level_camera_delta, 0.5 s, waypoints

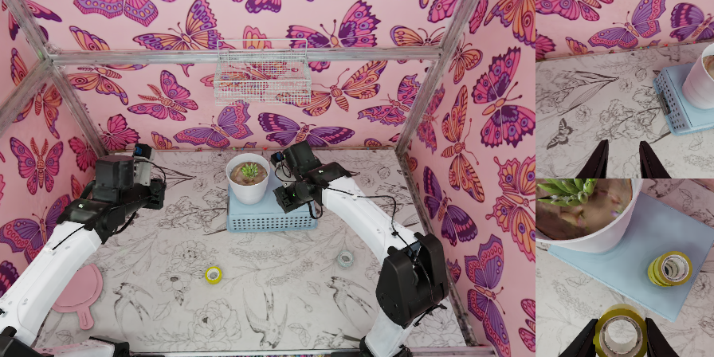R 49 705 509, -26 86 44, 84 -1 54, 44. L -286 634 500, 13 61 79, 99 0 -16, 30. Camera 892, 0 77 63, 100 0 0

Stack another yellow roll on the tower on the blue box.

R521503563499519501490 L500500500500500500501
